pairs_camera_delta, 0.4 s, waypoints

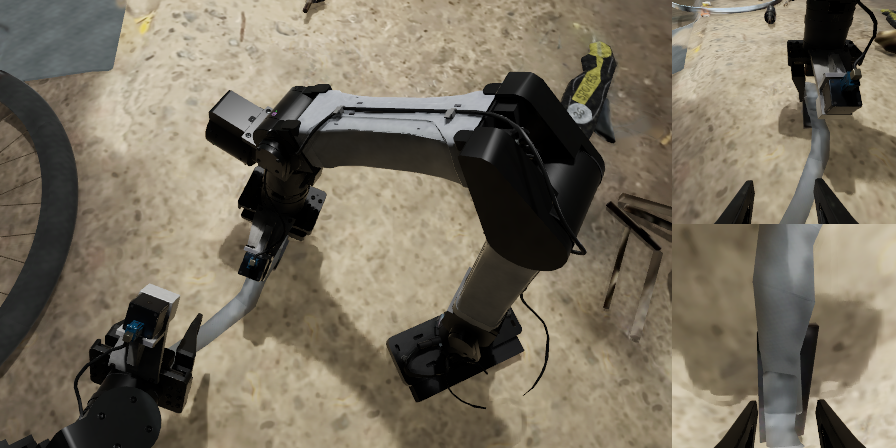R -86 6 728, -19 44 88, -93 -37 -1, 44. L -184 108 577, 21 -60 77, 93 36 3, 44. Camera 715, 16 -37 -91

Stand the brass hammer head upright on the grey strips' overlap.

R: position x=+16 y=-18 z=-37 rotation rx=-0.8 ry=+1.8 rz=+2.4 grip=+1 | L: position x=+0 y=+0 z=+0 grip=+1
